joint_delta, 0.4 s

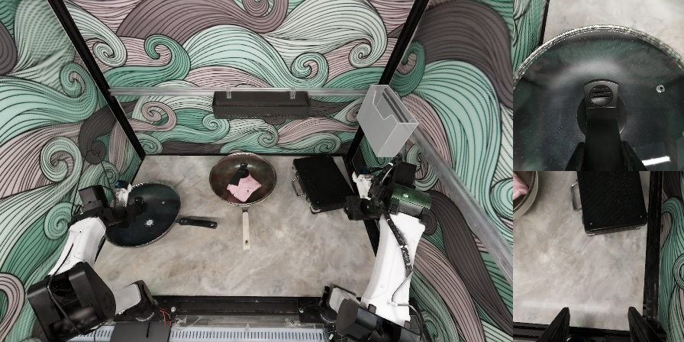R joints -24 67 86 -82 -13 -25, 229 -366 296, 49 4 -87, 7 -100 0, 54. L joints 27 70 48 -33 16 21, 301 410 151, 62 3 -78, 2 -100 -1, 31. Camera -128 -71 880, 65 1 -76, 1 -100 -1

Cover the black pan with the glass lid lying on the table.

R500500500500500500501 L497501503496493498523
